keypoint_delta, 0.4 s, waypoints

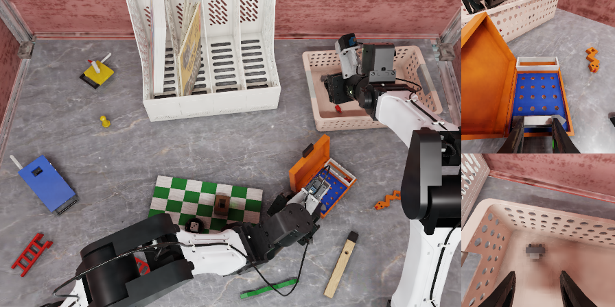R 259 800 567, -19 71 68, 96 0 27, 50. L 171 815 258, 61 50 61, 71 0 -71, 30. Camera 847, -1 91 42, 100 1 0

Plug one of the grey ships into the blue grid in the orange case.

R500500500504500501496500499 L499502500510500489490500509
